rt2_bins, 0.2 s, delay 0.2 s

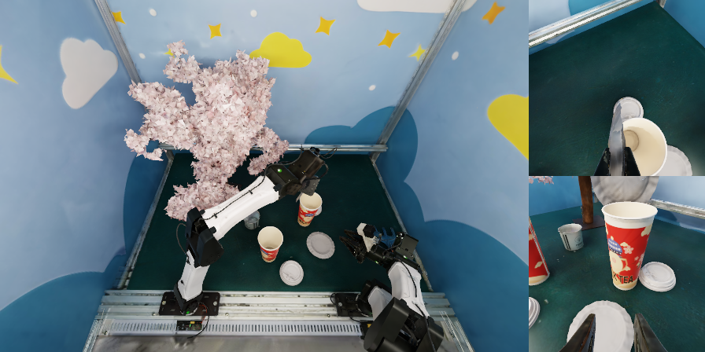R 203 -250 137, 66 72 -23, 74 -68 -1, 31. L 351 -100 282, 61 -39 -69, -52 -85 2, 9. Camera -132 56 888, 64 -1 -77, 0 -100 1

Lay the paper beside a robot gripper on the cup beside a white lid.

0 128 128 128 128 128 128 170 121 115 119 128 128 129 243
